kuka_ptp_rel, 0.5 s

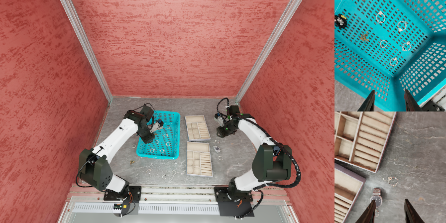R joints 0 90 68 -55 -7 -24, 326 -287 110, 23 11 -97, 41 -91 0, 43. L joints -26 85 75 -70 5 30, 261 168 159, 12 -16 -98, -82 -58 0, 43. Camera -122 62 880, 63 0 -77, 1 -100 0

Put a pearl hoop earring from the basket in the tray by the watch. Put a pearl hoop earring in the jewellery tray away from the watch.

R: PTP_REL {A1 -0.64, A2 5.16, A3 1.94, A4 0.33, A5 1.23, A6 -13.96}
R: GRIP(42.0)
L: PTP_REL {A1 -1.48, A2 2.30, A3 -4.70, A4 4.15, A5 -1.54, A6 8.50}
L: GRIP(42.2)
